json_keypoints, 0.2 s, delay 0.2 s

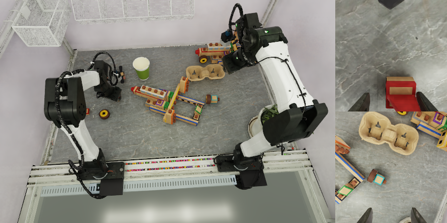R 335 -264 265, 41 4 -91, 36 -93 11, 45. L 383 274 20, 22 -10 -97, -38 -92 1, 53. Camera -163 7 844, 47 -1 -88, -6 -100 -2
{"right": {"points": [286.4, -269.1, 374.3, 323.6, -233.6, 261.1, 346.8, -294.1, 268.5]}, "left": {"points": [357.3, 286.3, 136.3, 369.1, 240.5, 20.1, 397.2, 308.0, 19.3]}}

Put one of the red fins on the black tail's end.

{"right": {"points": [286.4, -269.2, 374.3, 323.6, -233.7, 261.1, 346.8, -294.4, 268.6]}, "left": {"points": [359.0, 280.1, 130.1, 369.8, 232.1, 14.5, 399.9, 299.9, 13.0]}}
